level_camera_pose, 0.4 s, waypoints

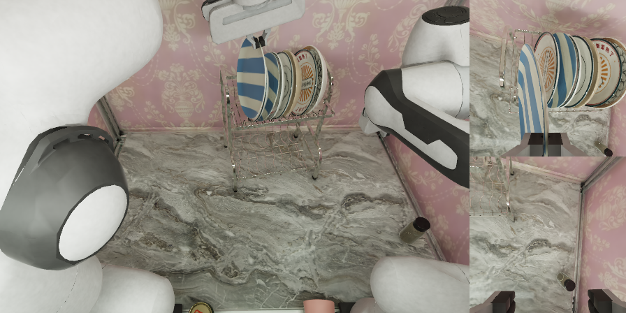R 389 461 473, 23 97 12, 96 -24 15, 57. L 53 313 598, 18 97 15, 96 -20 20, 3. Camera 871, -1 77 64, 100 1 0
R597615368523597512596476515057 L513578399518597515596480520003

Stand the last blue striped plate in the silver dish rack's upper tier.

R597615368523597512596476514059 L512586416520597517597478513000
